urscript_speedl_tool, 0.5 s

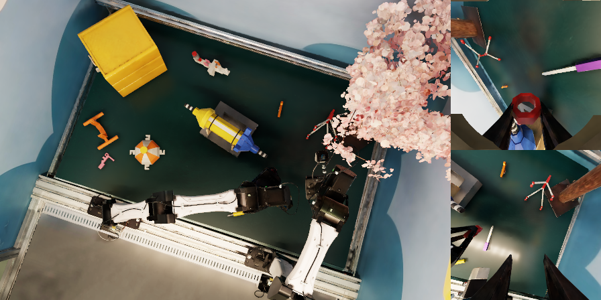R 302 1186 66, 9 91 41, 99 -13 5, 48. L 157 1293 86, 34 80 49, -59 59 -55, 41. Camera 1404, 0 99 13, 100 0 0

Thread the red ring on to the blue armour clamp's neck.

speedl(in_tool([0.000, 0.000, 0.000, 0.00, 0.00, 0.00]), a=5) # right
rq_move(118) # right
speedl(in_tool([-0.027, -0.030, 0.017, 0.12, -0.04, -0.15]), a=5) # left
rq_move(255) # left
